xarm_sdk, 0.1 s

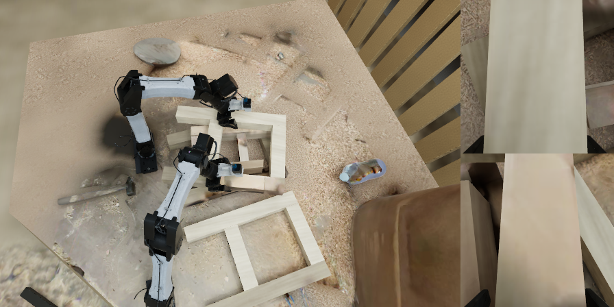R 321 42 146, 59 -19 -78, -33 -94 -2, 76. L 413 305 145, 51 -17 -85, -34 -94 -1, 76. Camera 242 -306 1106, 10 43 -90, 97 -23 0
right.set_servo_cartesian([321.0, 42.1, 146.4, -178.7, -38.6, -20.3])
right.set_gripper_position(687)
left.set_servo_cartesian([413.1, 304.8, 144.6, -179.4, -32.3, -20.0])
left.set_gripper_position(687)

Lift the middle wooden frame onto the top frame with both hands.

right.set_servo_cartesian([317.6, 40.5, 141.9, -180.3, -37.9, -18.8])
right.set_gripper_position(684)
left.set_servo_cartesian([412.2, 306.1, 144.8, -179.4, -31.9, -19.6])
left.set_gripper_position(679)
